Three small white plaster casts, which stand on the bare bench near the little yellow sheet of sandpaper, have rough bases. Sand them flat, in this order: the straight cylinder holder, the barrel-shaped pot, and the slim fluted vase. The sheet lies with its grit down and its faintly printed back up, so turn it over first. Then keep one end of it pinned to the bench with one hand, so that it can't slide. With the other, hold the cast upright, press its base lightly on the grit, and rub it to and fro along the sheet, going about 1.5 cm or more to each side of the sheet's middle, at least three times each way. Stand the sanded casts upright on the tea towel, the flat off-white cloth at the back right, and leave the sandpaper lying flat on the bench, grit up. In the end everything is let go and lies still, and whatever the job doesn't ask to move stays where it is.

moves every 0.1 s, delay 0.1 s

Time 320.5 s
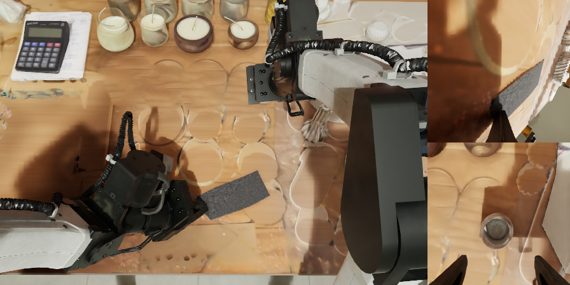C562 R525643352495588547600501509075 L492654295568569527564427526000

L493511493495499504500
R498507503 L493511493495499504500
R497515507 L493511493495499505500
R495527514 L493512493495499505500
R494533519 L493512493495499505500
R494527521 L493512493495499505500
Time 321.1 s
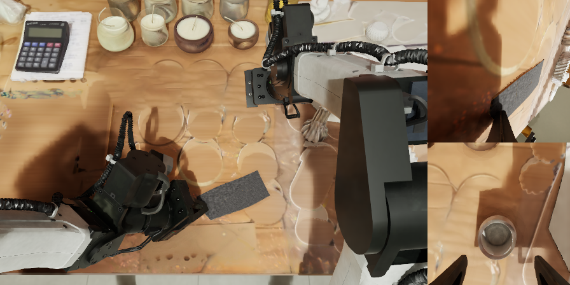C562 R524652353495590544600501509075 L492654295568569527564427526000

R495515522503500500500 L493511493495499504500
R496498522506500500500 L493511493495499504500
R497494516505500500500 L493512493495499505500
R498494511503500500494 L493512493495499505500
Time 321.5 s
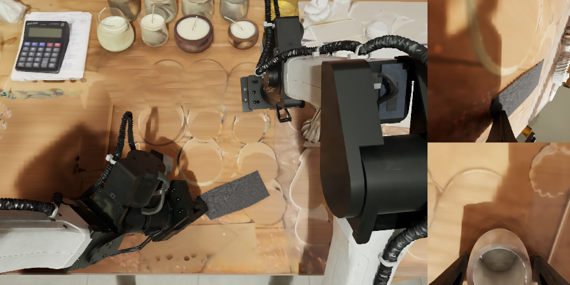C562 R524657357496589545600501509074 L492654295568569527564427526000

R498494509502500500494 L493512493495499505500
R499494508502500500488 L493511493495499504500
R499494508502500500488 L493511493495499504500
R499495506502500500488 L493511493495499505500
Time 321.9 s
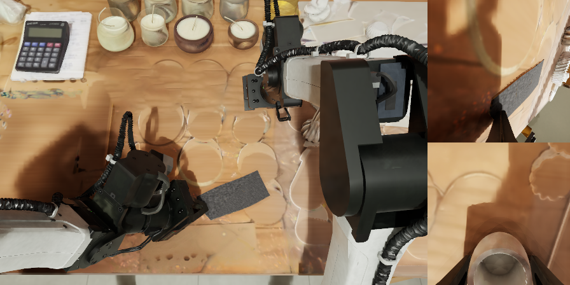C562 R524656358495589546600501509059 L492654295568569527564427526000

R499496505501500500488 L493512493495499505500
R500498502501500500488 L493512493495499505500
R500499501500500500488 L493511493495499504500
R501500500500500500488 L493512493495499505500
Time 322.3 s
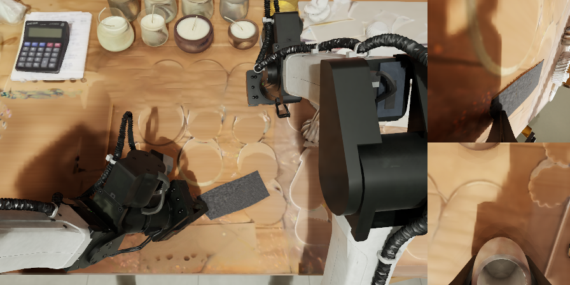C562 R523655359495588547600501509049 L492654295568569527564427526000

R501500500500500500494 L493512493495499505500
R501500500500500500494 L493511493495499504500
R500488499500500500494 L493512493495499505500
R500477499500500500504 L493512493495499505500
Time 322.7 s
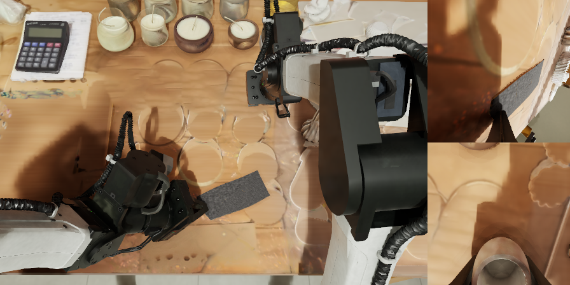C562 R523655359495588547600501509049 L492654295568569527564427526000

R496464482500497500500 L493511493495499505500
R493454464500494500500 L493511493495499505500
R487459439501490500500 L493512493495499505500
R483473422500487500500 L493512493495499505500
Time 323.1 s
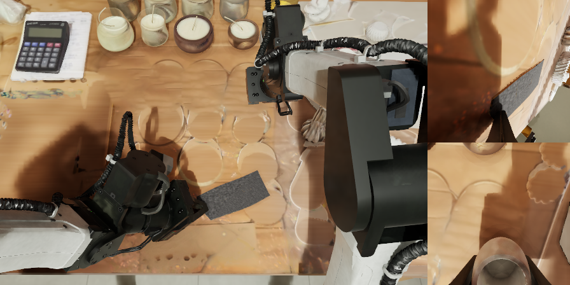C562 R521645350494587548599500512049 L492654295568569527564427526000

R481491413498485500500 L493511493495499504500
R481500415498484500500 L493511493495499505500
R480499418500483500500 L493511493495499505500
R479496421501483501500 L493511493495499505500
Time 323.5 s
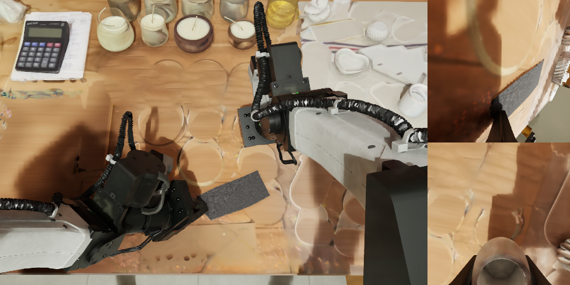C562 R515645323489589545597499526049 L492654295568569527564427526000

R481502429502484502500 L493511493495499504500
R484512435500486502500 L493512493495499505500
R491524454498491501500 L493512493495499505500
R495528473499494501500 L493511493495499504500
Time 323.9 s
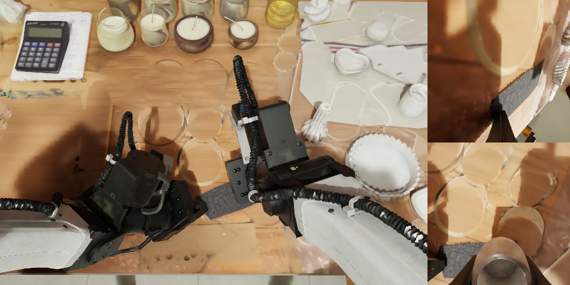C562 R510649304484589542592499538049 L492654295568569527564427526000

R499522492501497502500 L493511493495499504500
R501517500502498503500 L493511493495499505500
R500513502503498503500 L493511493495499505500
R499511501503498503500 L493511493495499505500
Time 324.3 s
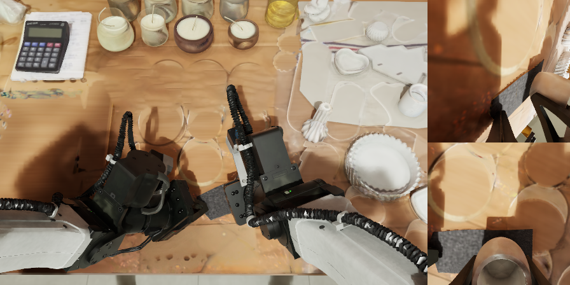C562 R510654303484589542592499538049 L492654295568569527564427526000

R499511497502497502500 L493512493495499505500
R500510494502497502500 L493511493495499504500
R501512491500497502500 L493511492495499504500
R503514488 L493511493495499505500
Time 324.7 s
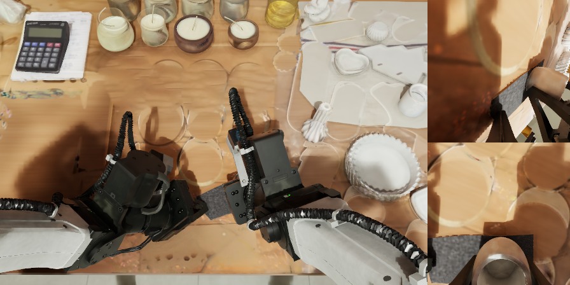C562 R510655304483588545592499538049 L492654295568569527564427526000

R503513487 L493511493495499505500
R503513487498498500500 L493512493495499505500
R503513486497498500500 L493511493495499504500
R504513486497498500500 L493511493495499505500
